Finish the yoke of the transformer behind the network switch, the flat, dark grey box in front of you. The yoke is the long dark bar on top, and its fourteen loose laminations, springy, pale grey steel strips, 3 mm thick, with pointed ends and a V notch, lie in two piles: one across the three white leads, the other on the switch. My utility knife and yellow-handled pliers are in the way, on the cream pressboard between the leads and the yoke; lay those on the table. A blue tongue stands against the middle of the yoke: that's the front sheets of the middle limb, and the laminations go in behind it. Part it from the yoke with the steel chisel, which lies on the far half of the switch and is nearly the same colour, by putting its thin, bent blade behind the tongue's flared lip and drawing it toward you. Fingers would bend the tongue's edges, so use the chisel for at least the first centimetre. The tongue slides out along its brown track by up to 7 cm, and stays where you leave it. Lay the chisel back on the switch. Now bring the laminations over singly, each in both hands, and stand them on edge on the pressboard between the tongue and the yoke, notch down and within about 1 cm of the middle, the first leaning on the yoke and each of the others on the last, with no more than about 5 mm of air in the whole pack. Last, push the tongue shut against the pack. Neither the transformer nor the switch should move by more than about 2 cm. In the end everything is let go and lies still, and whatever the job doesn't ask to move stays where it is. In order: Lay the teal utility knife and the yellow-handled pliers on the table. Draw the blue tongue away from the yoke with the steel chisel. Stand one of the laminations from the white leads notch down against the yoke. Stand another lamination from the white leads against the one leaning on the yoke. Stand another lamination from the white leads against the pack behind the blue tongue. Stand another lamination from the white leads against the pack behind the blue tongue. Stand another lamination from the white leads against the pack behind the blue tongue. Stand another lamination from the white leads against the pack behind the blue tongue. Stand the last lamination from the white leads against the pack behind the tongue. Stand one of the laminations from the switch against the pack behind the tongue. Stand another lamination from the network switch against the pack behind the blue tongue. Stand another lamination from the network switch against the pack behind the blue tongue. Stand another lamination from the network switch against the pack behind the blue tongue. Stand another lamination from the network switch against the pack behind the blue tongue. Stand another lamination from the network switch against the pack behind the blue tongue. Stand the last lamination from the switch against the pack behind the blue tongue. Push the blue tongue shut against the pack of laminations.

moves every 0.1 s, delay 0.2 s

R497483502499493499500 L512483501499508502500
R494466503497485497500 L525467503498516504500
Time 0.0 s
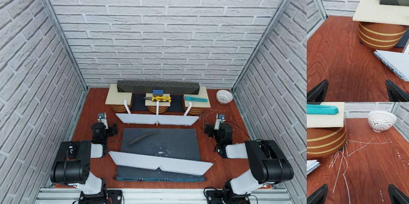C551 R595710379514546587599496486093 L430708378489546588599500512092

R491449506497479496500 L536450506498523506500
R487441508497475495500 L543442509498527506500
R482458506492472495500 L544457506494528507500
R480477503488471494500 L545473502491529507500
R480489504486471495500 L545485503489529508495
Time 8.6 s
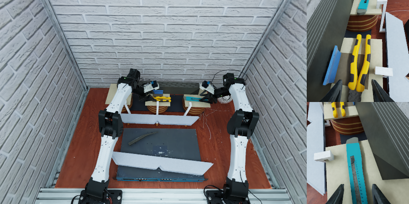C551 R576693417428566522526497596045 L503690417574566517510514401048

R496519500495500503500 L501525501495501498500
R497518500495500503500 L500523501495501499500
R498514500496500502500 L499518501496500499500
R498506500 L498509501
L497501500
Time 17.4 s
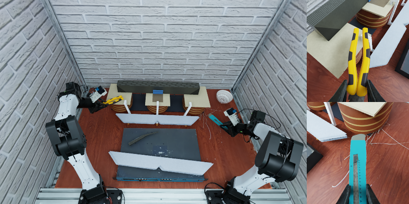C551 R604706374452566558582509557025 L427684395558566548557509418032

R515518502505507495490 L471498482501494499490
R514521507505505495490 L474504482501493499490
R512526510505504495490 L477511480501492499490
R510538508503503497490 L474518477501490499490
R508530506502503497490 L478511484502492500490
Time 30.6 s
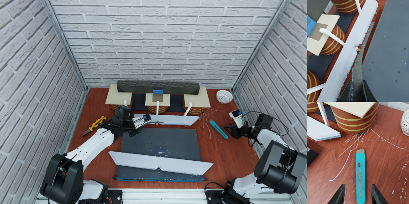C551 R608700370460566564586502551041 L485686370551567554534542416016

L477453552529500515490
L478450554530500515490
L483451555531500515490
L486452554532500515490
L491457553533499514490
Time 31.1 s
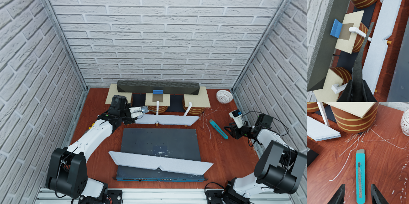C551 R608700370460566564586502551041 L478678384541562567523565427016

L493460552533499514490
L498462552534498514490
L502463552535498514490
L506462549535498512490
L508461544534499510490
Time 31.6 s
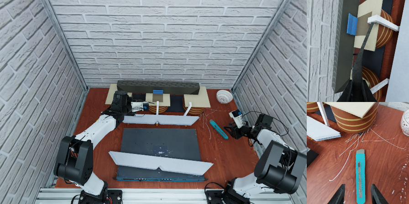C551 R608700370460566564586502551041 L476679401531549581505585447016

L508460537531499508490
L504458528526498505490
L503458524524498503490
L503459522522498502490
L504463521521498502490
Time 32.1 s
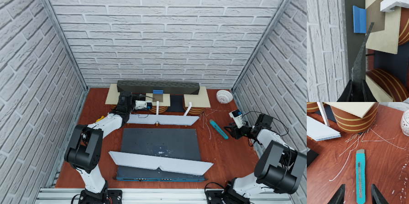C551 R608700370460566564586502551041 L479679409528537589494593463016

L505466520519498502490
L505465519518498501490
L504463518518498501490
L504461519519498501490
L502461516518498500490
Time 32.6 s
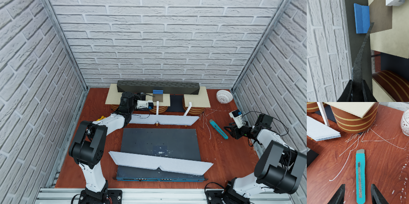C551 R608700370460566564586502551041 L480680413527531591488595471016

L502461513516498498490
L501462511514498497490
L501462509513498497490
L501464509512498497490
L501465509511498497490
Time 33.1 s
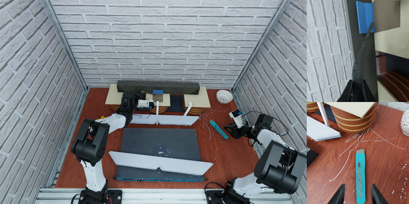C551 R608700370460566564586502551041 L481679415526527593486596476016

L501468508510498497490
L500477505508499498490
L499488501504499499490
L499496500
hold
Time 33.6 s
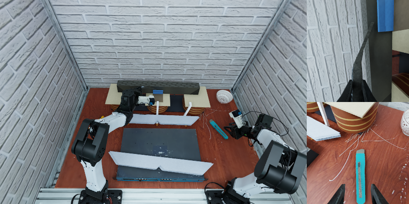C551 R608700370460566564586502551041 L481671418525517595489598485016

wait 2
L500502505
L500504512
L500508514
L500516513
L499522506
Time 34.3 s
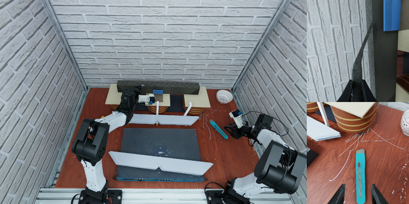C551 R608700370460566564586502551041 L482670420525515596489599487016

L498522503
L498519501
L498521500
L497526495
L497530490
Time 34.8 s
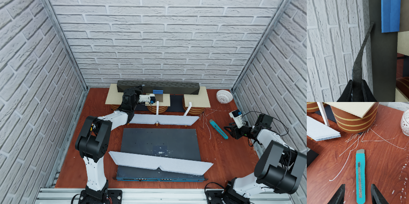C551 R608700370460566564586502551041 L482673422525514596489599488016

L497528481497501501490
L497521476
L496516475
L497513474496500501490
L499512476496500502490
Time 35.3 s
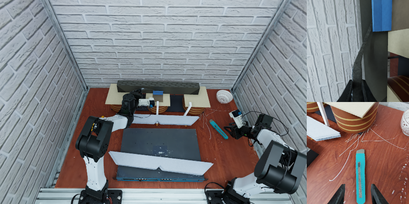C551 R608700370460566564586502551041 L481677417525513596490599489016

L498511479496500501490
L498511481496501501490
L498511483496501501490
L499511483496501501490
L499511483496501501490
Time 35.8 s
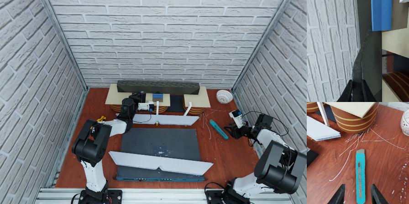C551 R608700370460566564586502551041 L481677411525513596490599489016

L499511484495500501490
L499511487495500501490
L499511490495501501490
L499511491495501501490
L499511491495501501490
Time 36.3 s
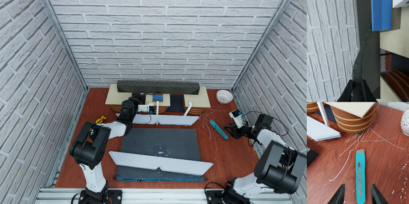C551 R608700370460566564586502551041 L481677409524513596490599489016

L499511491495501501490
L499511491496501501490
L499511493496501501490
L499511496496501501490
L500511498496501501490
L500510498496501501490
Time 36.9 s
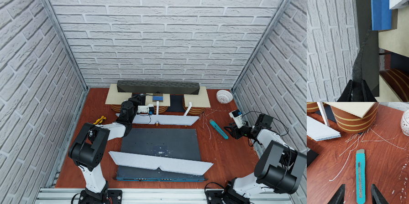C551 R608700370460566564586502551041 L480677407524514596490599489016

L500510499497501501490
L500509499497501501490
L501507499
L502502500
L502498501
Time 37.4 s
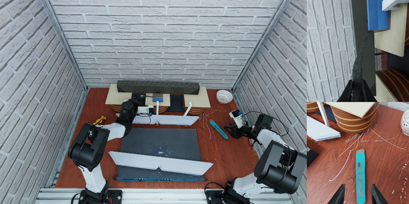C551 R608700370460566564586502551041 L480680406525518595489598484016

L501497502
L501496502
L501496502
L501496502
L501496502
L501497502
L502497501
L501497501
L500483505
L498469508
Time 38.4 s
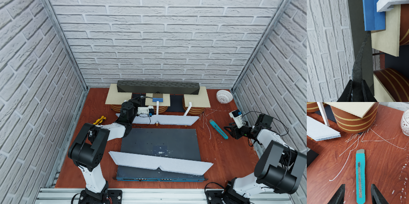C551 R608700370460566564586502551041 L480681406525518595488598484016

L495462503497499496490
L489458497493497492490
L482465486487495487490
L480476481483494484490
L481489477479494482490
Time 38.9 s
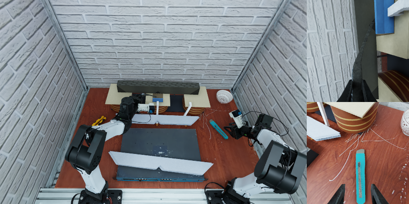C551 R608700370460566564586502551041 L481673406528522593492597479016

L482498475477495482490
L484502474476494481490
L485500472477494481490
L489500471478494481490
L491501469478494481490
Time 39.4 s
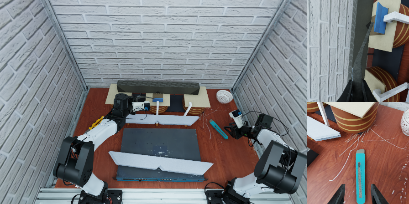C551 R608700370460566564586502551041 L476674396532542585513587452016

L494505467478494481490
L496509466478494481490
L499515463478494481490
L500522460477494481490
L501530457475494481490
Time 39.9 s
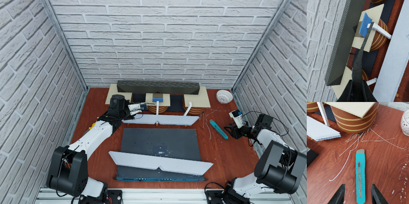C551 R608700370460566564586502551041 L476676386539553575530570435016

L503531458475494482490
L505529458476494482490
L506527458476495482490
L507526458477495481490
L508526458477495481490
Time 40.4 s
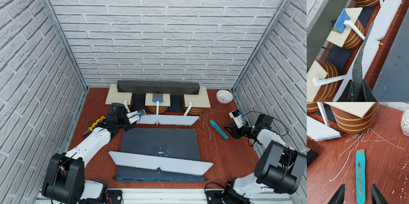C551 R608700370460566564586502551041 L479690371549564559546538420016

L509528459477495482490
L509526463479496483490
L507518472484496486490
L505516482490497490490
L504514490495498493490
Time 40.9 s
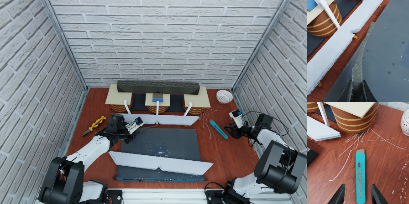C551 R608700370461566564586502551041 L481701357559568544554509416016

L503514494498498495490
L502516496498498496490
L501515497497499497490
L500512497498499498490
L500510497
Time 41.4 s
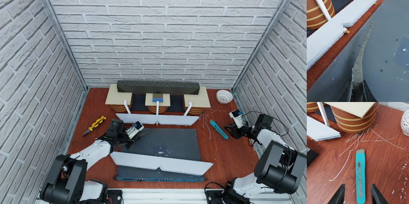C551 R608700370461566564586502551041 L482708355562566543555502417016

L500510496498499499490
L500512495497499499490
L500513495496499499490
L499510495497499499490
L499507495497499499490
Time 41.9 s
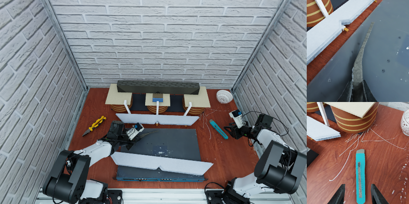C551 R608700370461566564586502551041 L482710355563565543555502417016

L499504496
L500503496497499499490
L499504495497499500490
L499505495497499500490
L499505495497499500490
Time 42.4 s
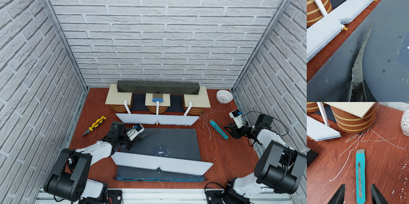C551 R608700370461566564586502551041 L483711355563564543555501417016

L499504496
L499502498
L499502498
L499502498
L499502498
